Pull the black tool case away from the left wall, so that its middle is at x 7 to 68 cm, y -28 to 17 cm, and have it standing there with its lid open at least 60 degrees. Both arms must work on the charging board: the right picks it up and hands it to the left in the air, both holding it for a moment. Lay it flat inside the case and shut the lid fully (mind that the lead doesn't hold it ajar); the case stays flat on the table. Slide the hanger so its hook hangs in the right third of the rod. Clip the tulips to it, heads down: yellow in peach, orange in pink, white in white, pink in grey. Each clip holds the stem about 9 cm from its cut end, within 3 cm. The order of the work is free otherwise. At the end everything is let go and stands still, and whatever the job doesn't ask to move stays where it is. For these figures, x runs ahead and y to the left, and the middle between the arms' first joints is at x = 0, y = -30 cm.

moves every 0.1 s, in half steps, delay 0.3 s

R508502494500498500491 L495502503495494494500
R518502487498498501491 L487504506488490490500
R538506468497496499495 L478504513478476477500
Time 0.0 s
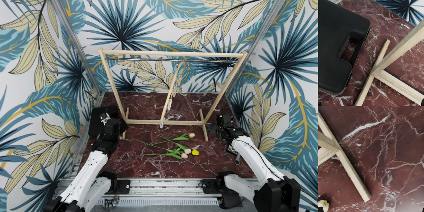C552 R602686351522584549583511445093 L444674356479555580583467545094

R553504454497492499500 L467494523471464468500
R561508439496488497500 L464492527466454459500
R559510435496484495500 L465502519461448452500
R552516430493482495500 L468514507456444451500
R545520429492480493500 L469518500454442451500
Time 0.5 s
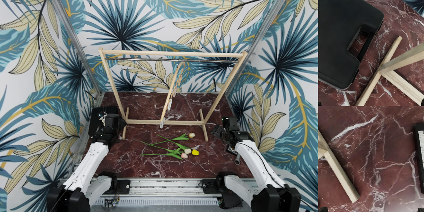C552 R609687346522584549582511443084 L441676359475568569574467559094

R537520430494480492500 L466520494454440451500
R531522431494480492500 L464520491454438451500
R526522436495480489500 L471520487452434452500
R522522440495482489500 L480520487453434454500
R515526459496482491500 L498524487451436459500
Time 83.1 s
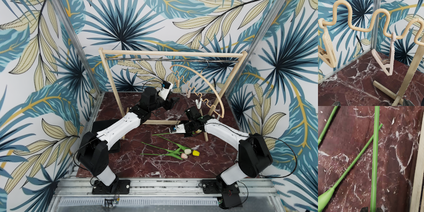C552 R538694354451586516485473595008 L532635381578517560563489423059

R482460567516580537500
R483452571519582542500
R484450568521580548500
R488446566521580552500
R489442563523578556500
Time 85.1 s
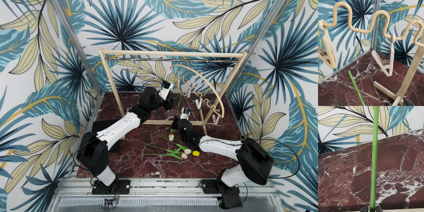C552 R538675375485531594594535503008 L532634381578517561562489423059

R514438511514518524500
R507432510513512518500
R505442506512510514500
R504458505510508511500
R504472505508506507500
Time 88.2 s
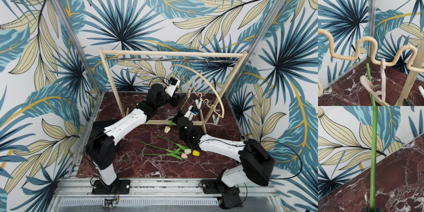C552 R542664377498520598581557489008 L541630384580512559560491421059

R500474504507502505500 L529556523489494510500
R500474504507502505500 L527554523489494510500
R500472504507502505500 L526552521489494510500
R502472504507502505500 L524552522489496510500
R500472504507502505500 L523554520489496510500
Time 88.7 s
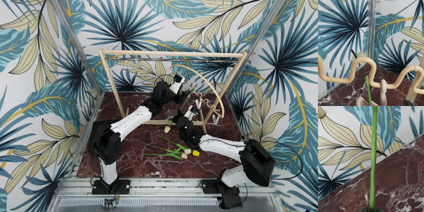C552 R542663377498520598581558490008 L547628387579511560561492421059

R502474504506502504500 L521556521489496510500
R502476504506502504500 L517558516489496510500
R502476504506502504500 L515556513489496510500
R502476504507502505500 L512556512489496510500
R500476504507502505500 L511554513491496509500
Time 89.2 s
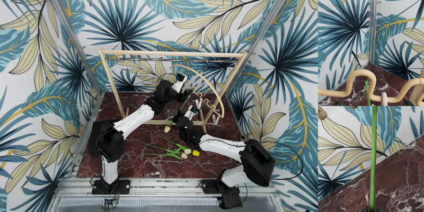C552 R542663377498520598581558490008 L550628389579511561561492422059

R500476504507502505500 L511554513491496509500
R500476504507502505500 L511554513491496509500
R502476504507502505500 L512554510491496509500
R502476504507502505500 L512554510491498509500
R502476504507502505500 L512554510490498507500
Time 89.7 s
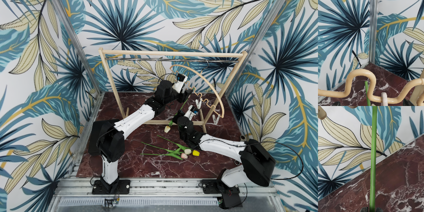C552 R542663377498520598581557490008 L550628389578511561562492422059

R499476503506502504500 L510554511490498507500
R500478504506502504500 L510554511490498507500
R501480502506502504500 L510554511491498509500
R501484502 L511554513491498509500
R501486502 L511554513491498509500
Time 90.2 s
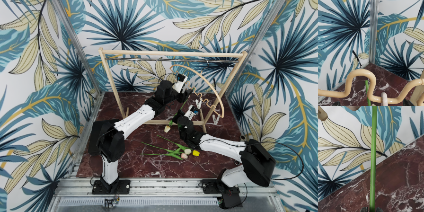C552 R542662377498520598581558490008 L550628389578511561562492422059

R501486502 L511554513491498509500
R501486502 L511554513490496507500
R501486502 L511554513490496507500
R501486502 L509548509490498507500
R501488502 L507538505492498506500
R500490500 L506534504494498505500
R500494500 L506534504494498505500
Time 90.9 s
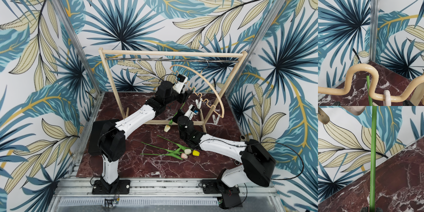C552 R542661377499519598580559490008 L551630390578513561562492422059

L507534505494498505500
L507534505494498505500
L505534506494498505500
L505534506494498505500
L506534504494498505500
L506534504494498505500
L507534505492498506500
L505534506494498505500
L504538505494498505500
L505542506494498505500
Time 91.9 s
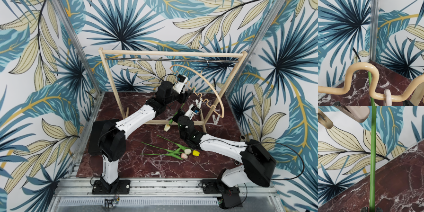C552 R542660377499517599580559491008 L551631390578513561563492422059

L507548505494498505500
L507554505494498505500
L504552505494498505500
L504556505492498506500
L506552504492498506500
L506548504494498505500
L504548505494498505500
L504548505494498505500
L506548504494498505500
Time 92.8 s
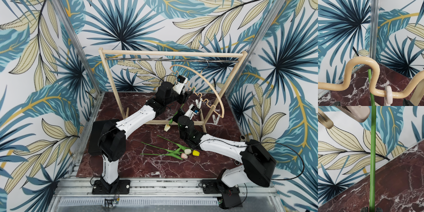C552 R542660377499517599580559491008 L551632390578513561563492423059

L506546504494498505500
L504546505492498506500
L504546505492498506500
L504548505492498506500
L506546504492500506500
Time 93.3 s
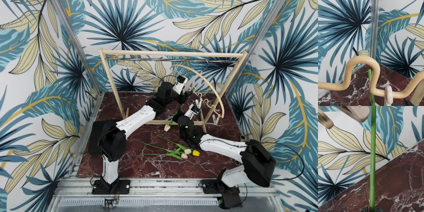C552 R542660377499517599580559491008 L551632390578513562563492423059

L504546505492498506500
L504546505492498506500
L504546505492498506500
L506546504492500506500
L500500500500500500500
L500500500
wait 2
L501510502498498501500
L502518504
L502522504497498504500
L504528503495498504500
L504536505494498505500
L504542505494498505500
L506546504492498506500
L506546504492500506500
L506544504492500506500
L506542504494500505500
L504538503494500505500
L504538503494500505500
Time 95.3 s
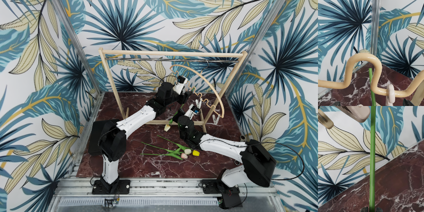C552 R542660377499517599580559491008 L551633390577513562563492423059

L504538503494500505500
L504538503494498505500
L504538503494498505500
L504532503494500505500
L505526502
L503522501
L503522501
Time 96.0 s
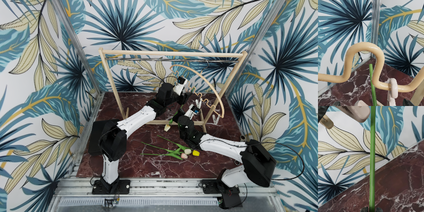C552 R542660377499517599580559491008 L551635391577515562563491423059

L503522501
L503522501
L503522501
L503522501
L503522501
L503520501
L503518501
L502514499
L502508499
L501506497
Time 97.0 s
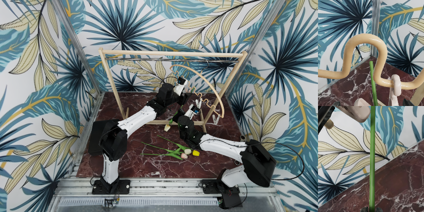C552 R542660377499517599580559491008 L551636391577516562563491423059

L501506497
L501506497
L499506498
L500506500
L500504500
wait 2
L500502500500500500481
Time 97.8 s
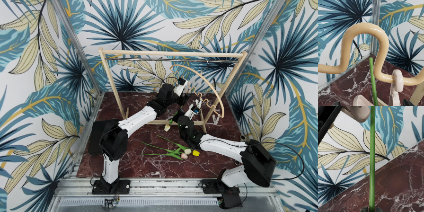C552 R542660377499517599580559491008 L551637391577517562563491423059

L500500500500500500481
L501494497500500500475
L505490496500500500485
L507484492500502500466
L510478488500502500472
L510480488500502500481
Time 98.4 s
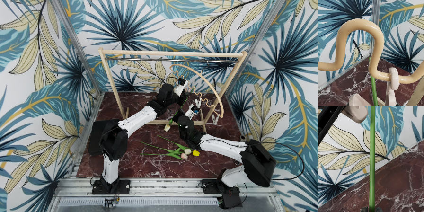C552 R542660377499517599580559491008 L551637391577517562563491423031

L509478491502502499482
L507478492504502498482
L506478495
L506478495
L506478495
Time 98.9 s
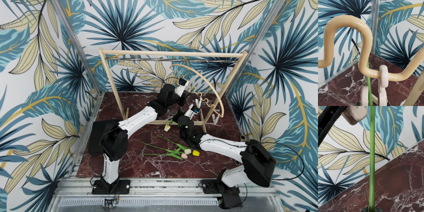C552 R542660377499517599580559491008 L552638390577519561564490423020

L506478495
L506478495
L505478496
L504478498
L498480501
L497480504
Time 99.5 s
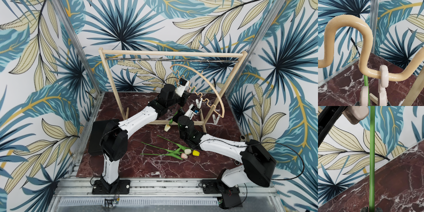C552 R542660377499517599580559491008 L553638389577519561563489423020

L497480504
L497480504505500496490
L497480504
L497480504505500496490
L497480504505500496490
L497480504504500494490
L497480504504500494490
L497480504504500494490
L495484504503500496490
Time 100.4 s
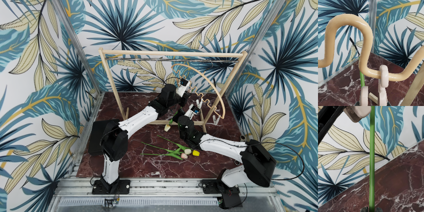C552 R542660377499517599580559491008 L554637388577520560563491423020

L495488504
L495494507501498497490
L491500509500498500490
L491500509
L491502509
L493502508
L495502507
L494502505
L494502505
L495502507
L495502507
L493502508
L493502508
L493500508
L494502505
L494502505
L494502505
L495502507
L493502508
L495502507
L493502508
L493502508
L493500508500498500490
L493502508
L493502508
L493500508
L493502508
L493500508
L493502508
L493502508
L493500508
L493502508
L493500508
L493502508
L493502508
L493502508
L493502508
R500498500 L493502508
R502496499 L492502506
R503490496 L494502505
R505484496 L494502505
R505486496 L495502504
R503490496 L495502504
L495502504
R499504498 L495502504
R499504498 L495502504
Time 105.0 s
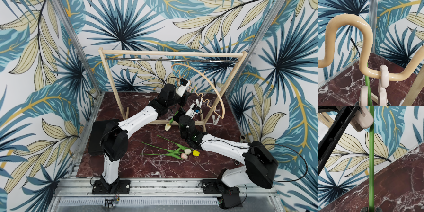C552 R543657377499516599579561491008 L553637389577520561563492423020

L495502504
L497502504
hold
hold
hold
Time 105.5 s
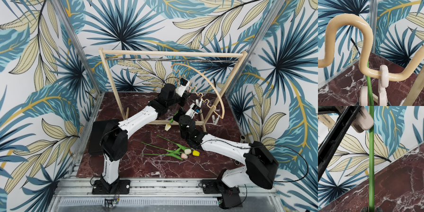C552 R543657377499516599579560491008 L553637389577520561563492423020

R500500500
R501498502
R499492503
R497488504
R498484505
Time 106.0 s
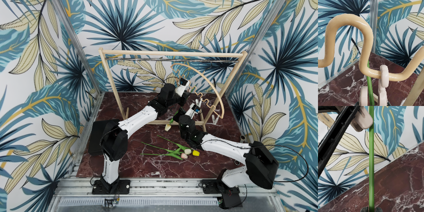C552 R543657377499517599580559491008 L553637389577520561563492423020

R499484503
R501488502
R503492501
R503496501
hold
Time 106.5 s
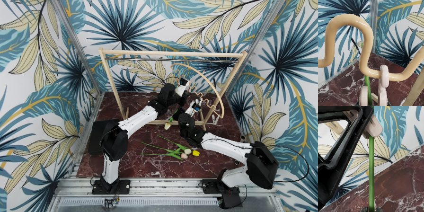C552 R542654378499517599580560491008 L553637389577520561563492423020

hold
hold
hold
hold
L500500500500500500521
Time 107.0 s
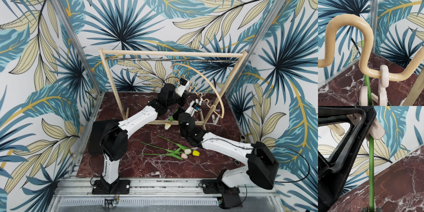C552 R542654378499517598580559491008 L553637389577520561563491423020

L500500500500500500521
L498502501500500500518
L498498501
L492500502503500501519
L486500503503500501519
L476498496503502501510
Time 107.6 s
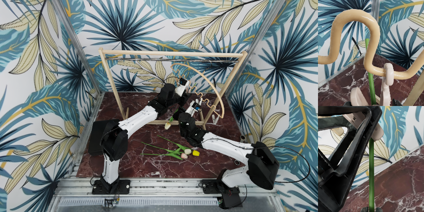C552 R542653377499517599580559491007 L552638390576520561564490424039

L467494487
L453484467
L445462451504504500500
L451442450509504496500
L456440451510506497500
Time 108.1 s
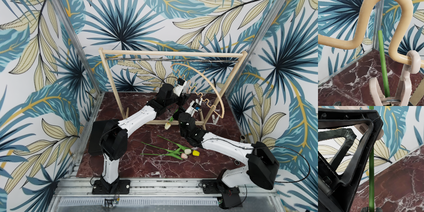C552 R542653377499517598580559491007 L549641392575523562565490425057

L463460456506506499500
L467478460504506503500
L471484463502504504500
L474484466502504504500
L477482467504504503500
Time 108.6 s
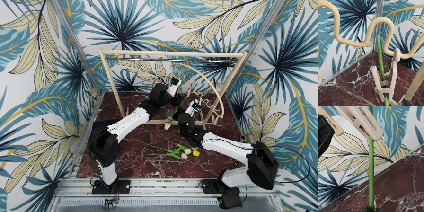C552 R542653377498517598580559491007 L541634386575519563565489425058

L476484469504506503500
L476484469504506503500
L476484469504504503500
L481486469504504503500
L486488471504504503500
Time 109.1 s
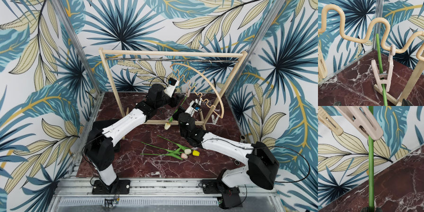C552 R542653377498517598580559491007 L538632384575520563565489425058

L489490477504504503500
L490494480504504503500
L490494480504504503500
L490494480504504503500
L492492479504504503500
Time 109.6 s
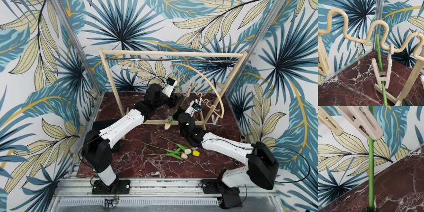C552 R542653377498517598580559491007 L536631382575520563565489425058

L490492480504504503500
L491490482504504503500
L495492485
L496496487
L496496487
L494494487
L494494487
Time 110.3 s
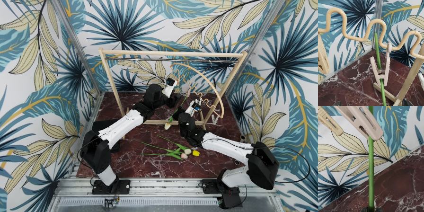C552 R542653377498517598580559491007 L536631381576520562565489425058

L496494487
L496494487
L494494487
L494494487
L494494487
L496494487
R500502500500500500518 L496494487
R499502503500500500518 L495494489
R499506507500500500511 L497494490
R500512509 L498496492
R498520510496500497520 L496498493
R495530512496498495520 L498496492
R492540511495498494511 L496496493
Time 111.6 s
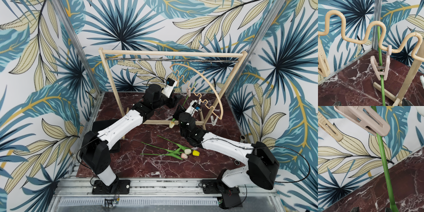C552 R542652378498516599579561492025 L535631381576520562565490424058

R491548509493496495500 L496496493
R490552498493496495500 L498496492
R488556488493496495500 L498496492
R483560470492496493500 L498496492
R478560455492496493500 L498496492
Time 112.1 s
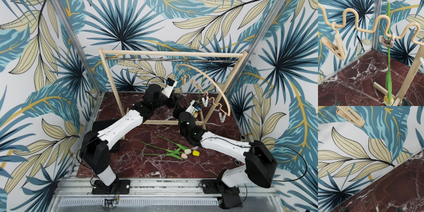C552 R543653380500514599578562491044 L535631381576520562564490424058

R471560436493496495500 L503500474
R473556426494498496500 L508504454502498499500
R478558428491494491495 L519510417503494496500
R482558431490490485495 L534510388504490494500
R486572444483478470490 L543504397505486491500
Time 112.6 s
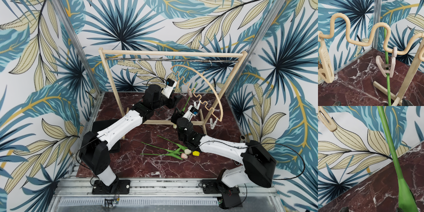C552 R539659373498516599580560492044 L535632380576521562565490424058

R486588453476466456490 L544496427505482488500
R486600458470454443490 L539492479505480488500
R481604456466442434490 L536500509504482489500
R481600452466434432492 L525502523501486493500
R482594451468430431500 L520506523500490496500
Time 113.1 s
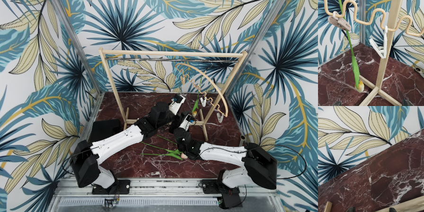C552 R535668363489521597586551498030 L544635357577520561563491423058

R486586444470426430500 L516498514500494496500
R483576439474420433500 L514488511502496495500
R485570434475418436500 L513488509502496495500
R487566428476416438500 L513488509502496495500
R488566421476412443500 L513488509502496495500
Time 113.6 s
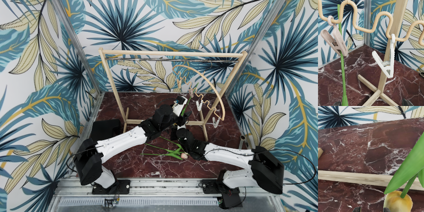C552 R531678358467542585594521526021 L546637359573519565567491427058

R490560416476410447500 L515488508502496495500
R494560411476410452500 L515488508502496495500
R498562405475408454500 L513490505
R503562398473406460500 L511492504
R506560394473406462500 L510492502
